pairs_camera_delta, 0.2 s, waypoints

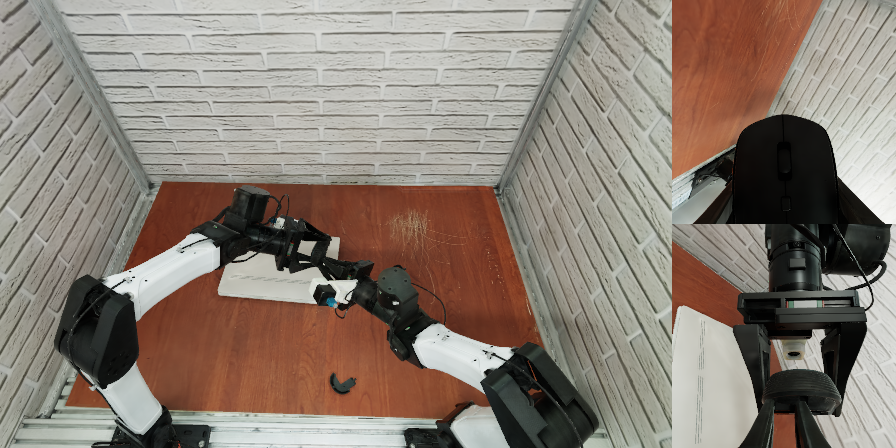R -22 86 806, -76 -46 46, 33 -88 -34, 13. L -34 57 833, 91 20 36, 33 -87 -37, 58. Camera 900, -2 -63 -78

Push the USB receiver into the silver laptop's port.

R: position x=+26 y=+11 z=+0 rotation rx=-0.2 ry=+0.2 rz=+0.2 grip=-13 | L: position x=+0 y=+1 z=-1 rotation rx=-0.1 ry=+0.7 rz=+0.3 grip=-11
